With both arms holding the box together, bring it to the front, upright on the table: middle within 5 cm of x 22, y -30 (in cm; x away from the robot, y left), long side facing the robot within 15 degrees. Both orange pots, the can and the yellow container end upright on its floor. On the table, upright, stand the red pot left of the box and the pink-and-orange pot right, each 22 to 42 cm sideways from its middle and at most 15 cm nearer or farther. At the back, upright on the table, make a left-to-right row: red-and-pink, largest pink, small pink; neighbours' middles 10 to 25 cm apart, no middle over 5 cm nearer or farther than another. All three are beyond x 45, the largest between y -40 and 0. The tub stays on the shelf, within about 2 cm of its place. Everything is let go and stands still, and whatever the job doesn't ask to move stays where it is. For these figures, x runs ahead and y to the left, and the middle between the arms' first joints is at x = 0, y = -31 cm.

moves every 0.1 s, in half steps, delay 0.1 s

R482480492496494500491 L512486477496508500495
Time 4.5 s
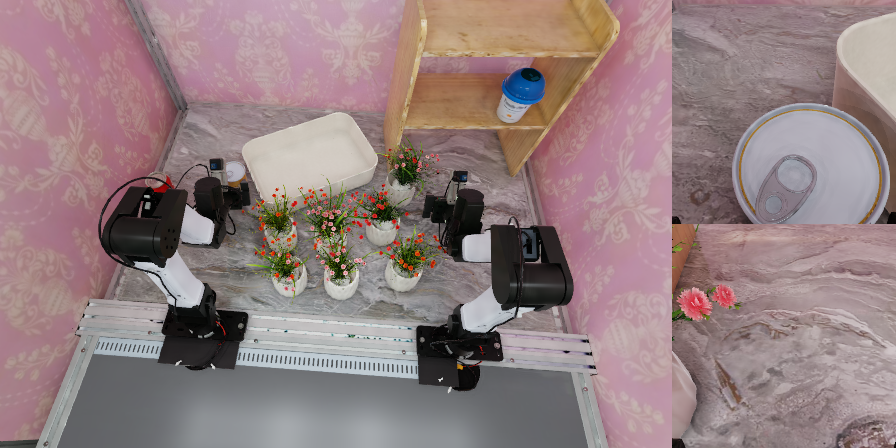C561 R575710391504548588600496497093 L424713406496547588600502504093

R461460483492488499491 L525472452488516502495
R447440477491484501495 L535460433486524503500
R457448488494486499500 L530474450488520502500
R458462482487486499491 L533498443479524504495
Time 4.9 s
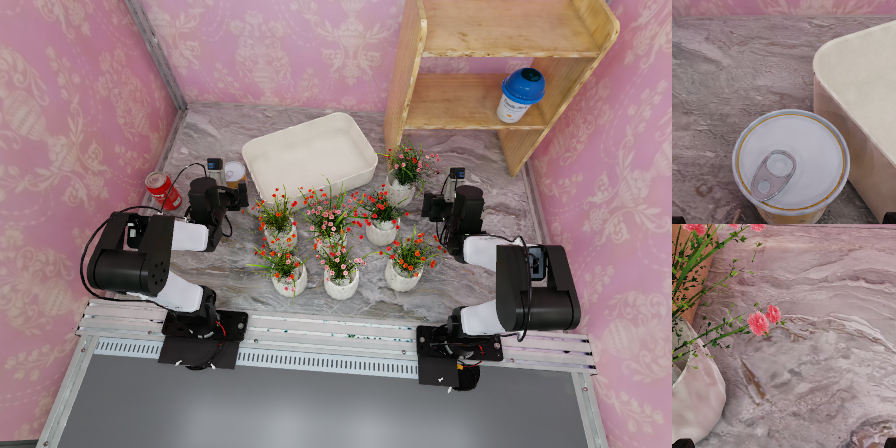C561 R570703389500548588600496502084 L427705401501545589600502499089

R455472474479484498491 L537516429470526504495
R441458470479480498495 L542500418470532504500
R438438471484480497491 L544486417474534504495
R438440467482478497491 L544494417469534506495
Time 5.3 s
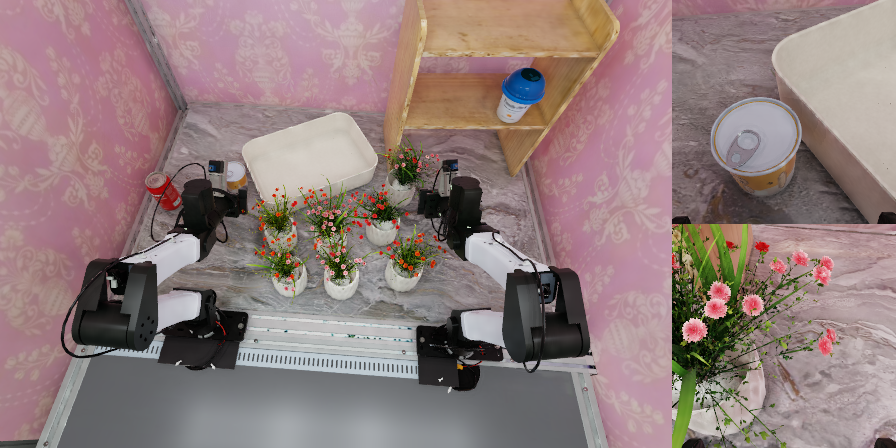C561 R562696386493552585599497510074 L432700392510551586599502487083

R442452462480480496495 L545496421469536506500
R463476469483486495500 L545484421471538507500
R482494477486492496500 L544478417473540506500
R496506485491496496500 L540482426476536505500
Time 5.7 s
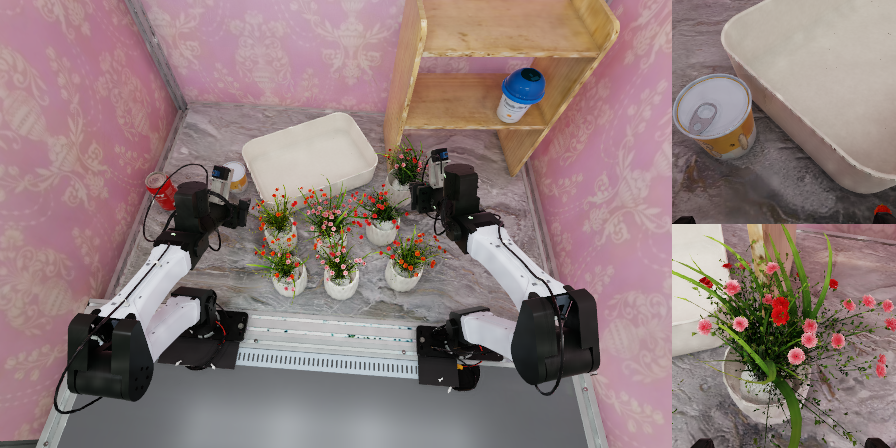C561 R554687383486556581598497520067 L437697382520558579596503473080

R497498492494498498500 L542480422475538507492
R496490498 L544480419475540507492
R496488500 L536480431480536507500
R495484502 L533478434482536506500
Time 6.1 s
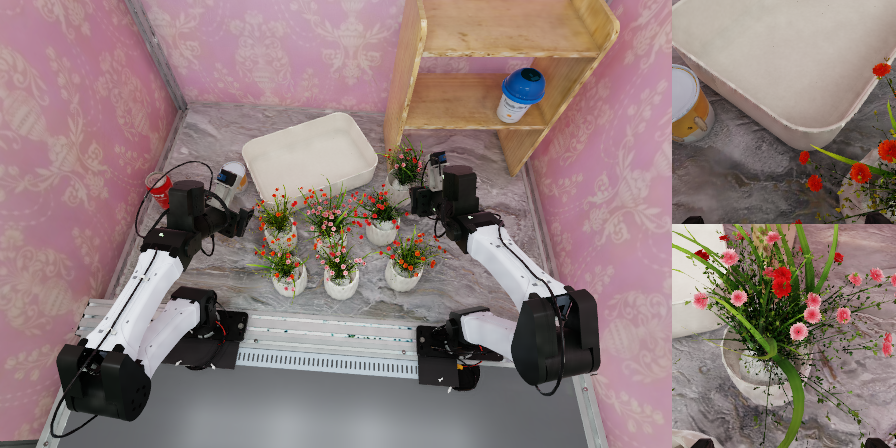C561 R554690381486561578598497520067 L444692370533567567589502455073

R495482502 L529480436482534506500
R495482502 L530474439485534504500
R494482504 L525480452490526502500
R494482504 L523482457490524502494
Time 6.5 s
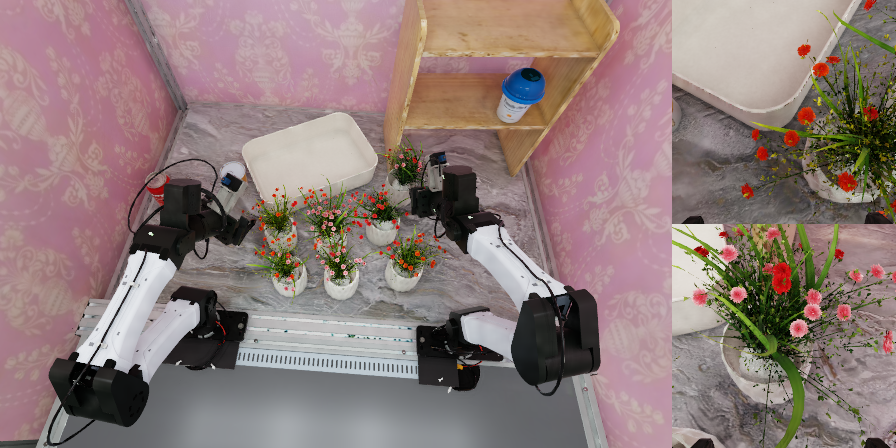C561 R554690381486561578598497520067 L448689361540571558582501442073

R494482504 L518484462493522501494
R494480504 L519478467495520502500
R494482504 L517480470496518500500
R494480504 L516482472496518500500
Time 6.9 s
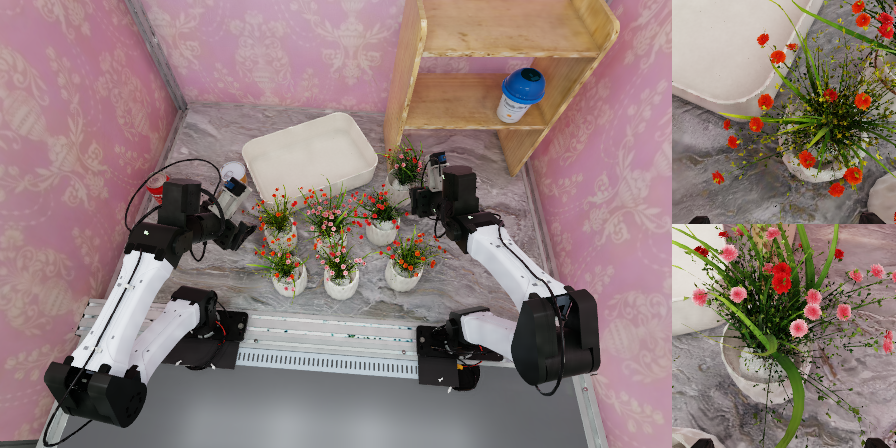C561 R554690381486562578598497520067 L450687356543574551576500435067

R494482504 L515482476496516498500
R494482504 L514480478498516499500
R494480504 L516482478498516499500
R494480504 L513484484498512499500
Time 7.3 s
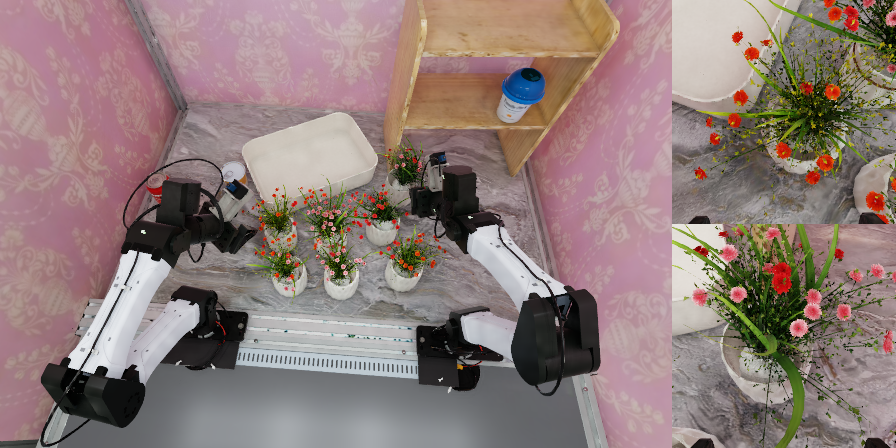C561 R554690381486562578598497520067 L451686353545575548572500431067

R494482504 L510486487498510499500
R494480504 L508488492499506497500
R494482504 L507486494
R494480504 L507486494
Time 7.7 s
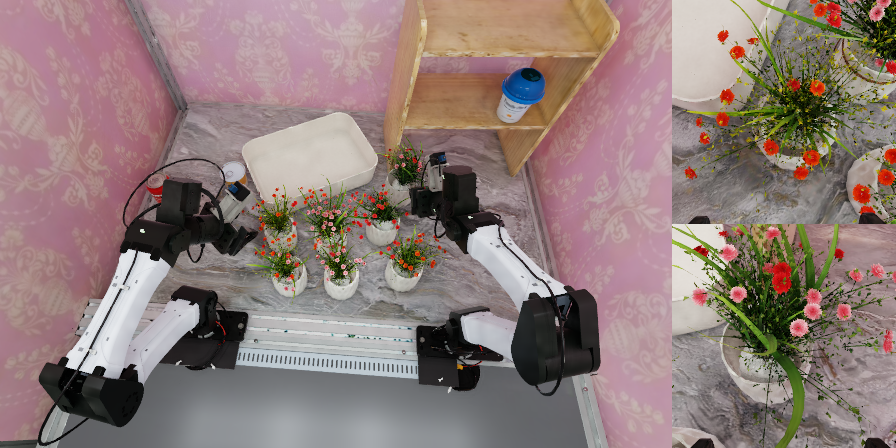C561 R554690381486562578598497520067 L452686352546576545570500429067

R494480504 L506486496
R494480504 L506486496
R494480504 L506486496
R494482504 L506486496
R496484505 L506486496
R497490501 L506486496
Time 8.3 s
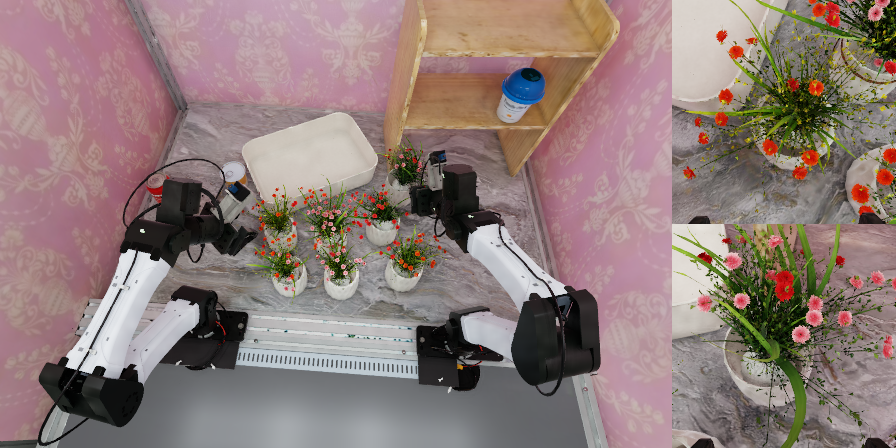C561 R554689381486561578598497520067 L452686352547576545570499429067

R497492501 L506488496
R497492501 L503494497
R497492501
R497492501
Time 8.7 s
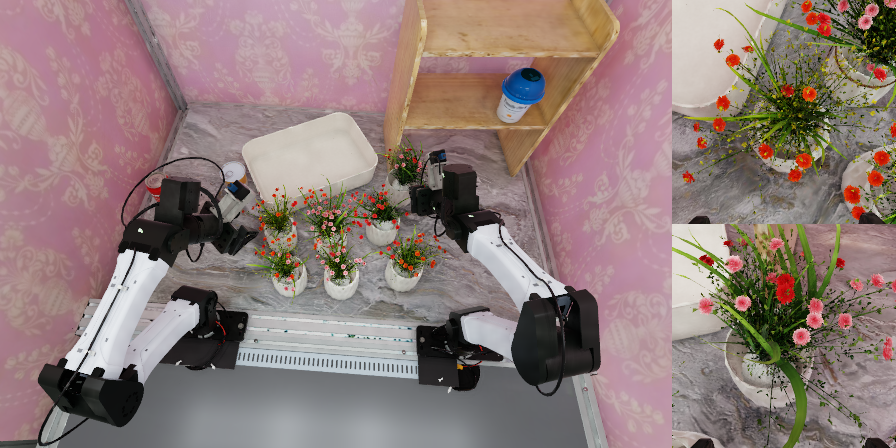C561 R554689381486561578598497521067 L453684351548575545569499428067

R497492501
R500492500
R500494500
hold
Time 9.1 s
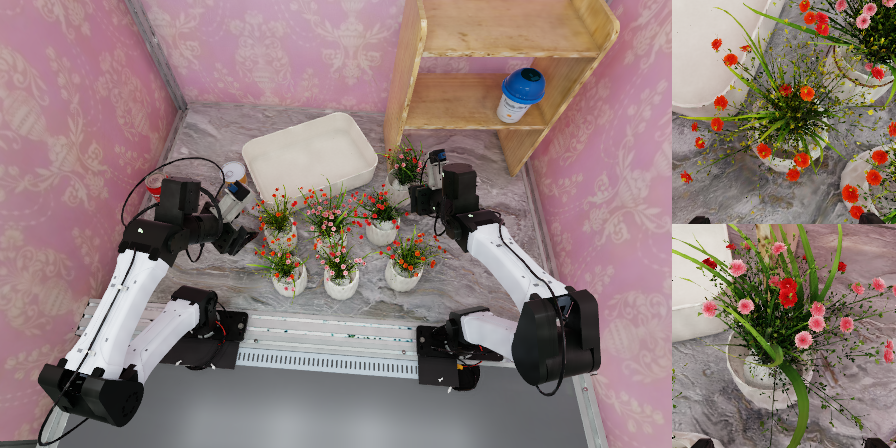C561 R553688381485561578598496521067 L453685351548575545569499428067

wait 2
R492512525 L518518514
R483528549502498501500 L534536528500502500500
R477538564 L542550540499502502500
R473542573504496502500 L539564551
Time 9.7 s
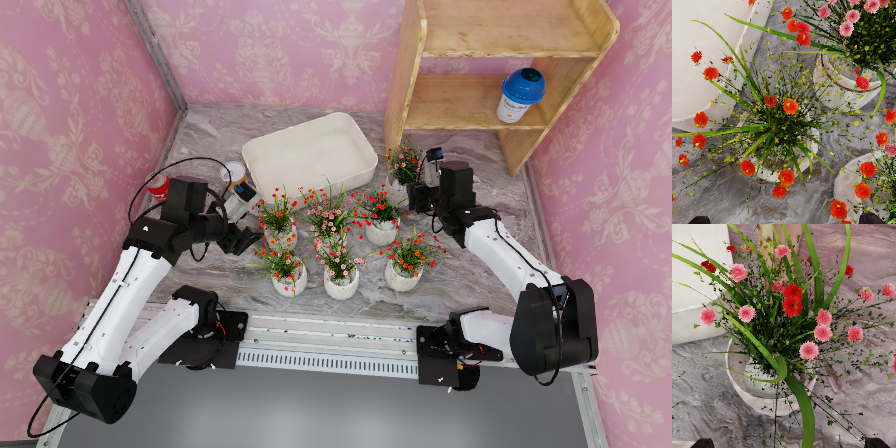C561 R552691385485562577598496522067 L457687352551575542565498424067

R471528577508496501500 L536558557504492502500
R473518578510498502500 L535550556509490499500
R479508559510498502500 L521530548510488498500
R484508548510498502500 L519524543510488498500
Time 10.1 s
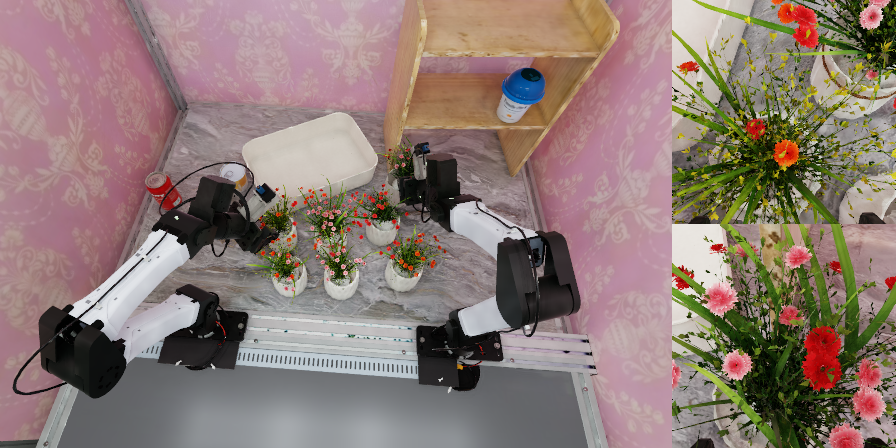C561 R549698394484563576597496523067 L464697356550578537564496423067

R486510542508500501500 L516518539510490498500
R485516539506500502500 L518526534506492501500
R487518536 L512530527504492502500
R490516528 L509524524506492501500
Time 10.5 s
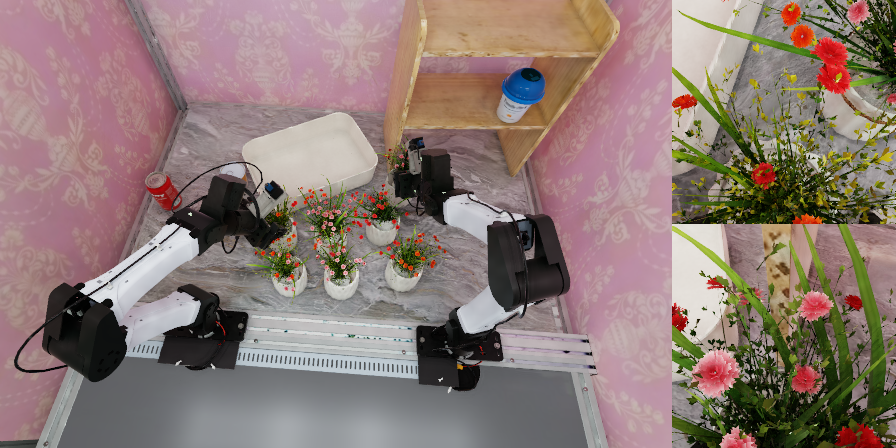C561 R546700400483562577597496524067 L468700361550577539564497423067

R491512527 L507520520506492501500
R492512523 L505520519504492502500
R492514523 L504522517502492501500
R493516521 L502524516502492501500
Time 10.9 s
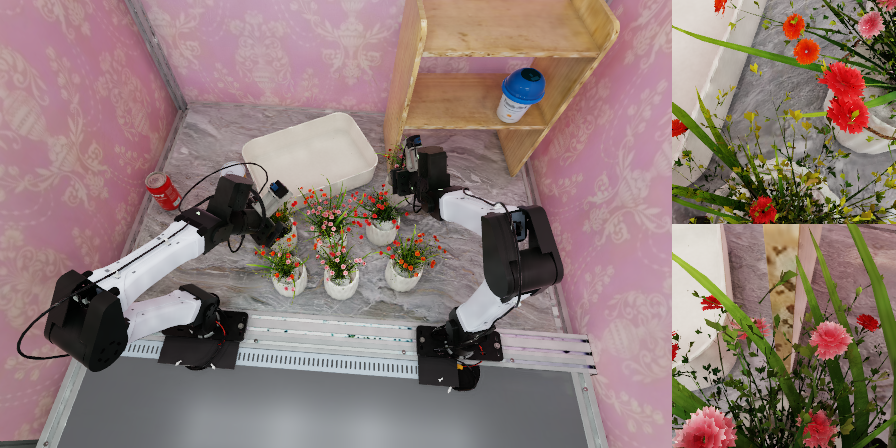C561 R545701403483561578597496524067 L470702363551576540564498424067

R492516518 L501520513502492501500
R494514513 L499518508501492503500
R496510509 L495516507501494503500
R499508506 L494514504501494503500
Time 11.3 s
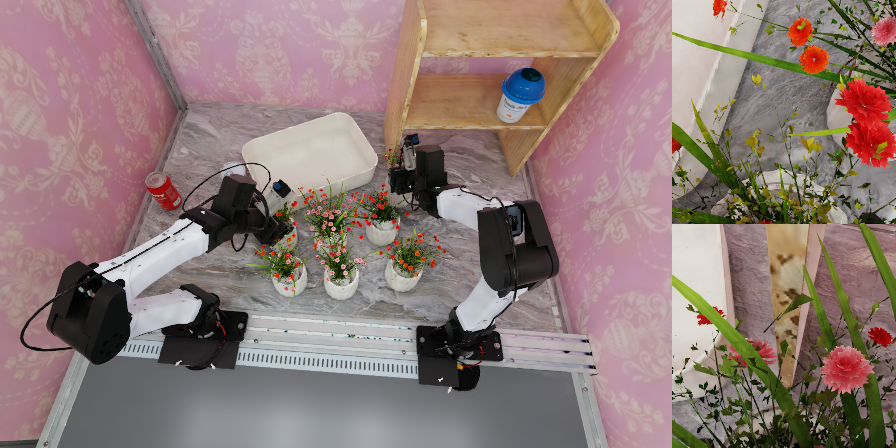C561 R544702405483561578597496525067 L471703365551576541565497424067

R499510506 L493514506501494503500
R499510506 L492514503501494503500
R499510506 L492514503501494503500
R499510506 L492514503501494503500
R499510506 L492514503501494503500
R499510506 L492514503501494503500
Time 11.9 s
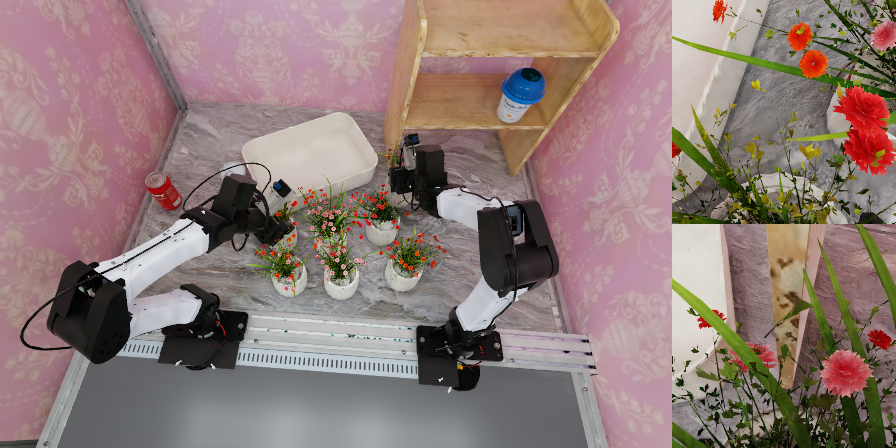C561 R544702405483560578597496525067 L471703365551576541565498424067

R500510504 L492516503501494503500
R501506503 L490516502501494503500
L493512501499494502500
L495508502
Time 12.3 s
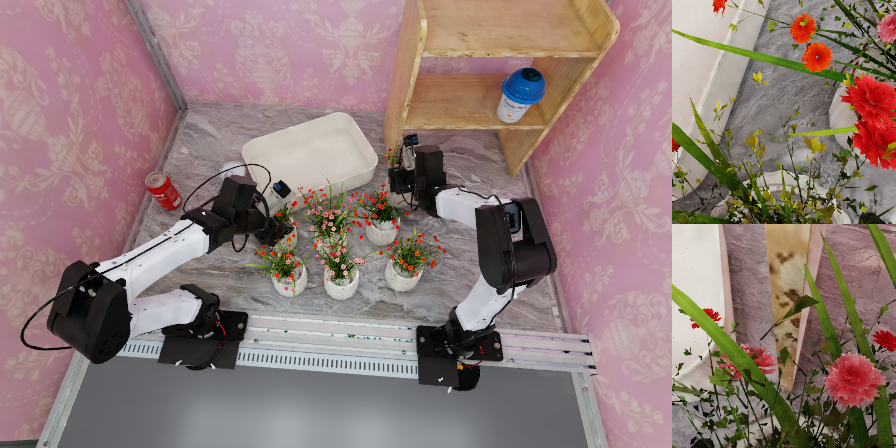C561 R544703406483560578597496525067 L471704365550576541565498424067

L495508502
L495508502
R501504498 L495508502
R501504498 L495508502
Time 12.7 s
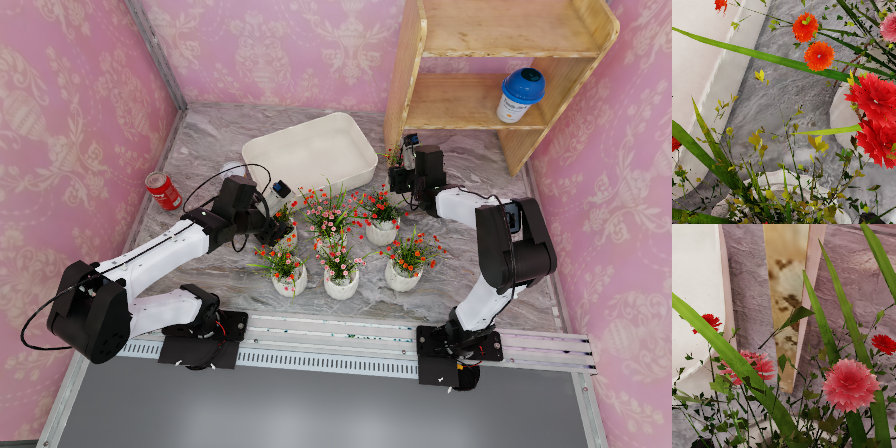C561 R544703406483560578597496524067 L471704365550576541566498425067

R501504498 L495508502
R501504498 L495508502
R501504498 L497504501
R501504498
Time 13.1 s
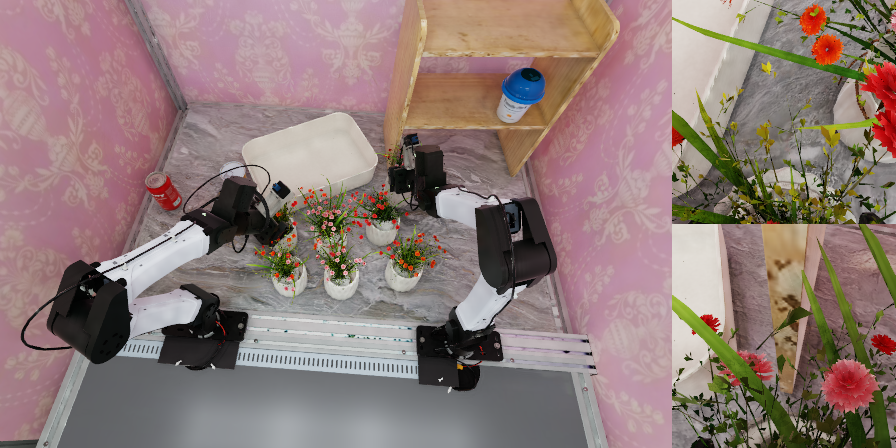C561 R544703406483560578597497524067 L470704365549576542567498425067

R501504498
hold
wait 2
R501502498501498498460 L500502500500500500460
R501502498501498498460 L500502500500500500460
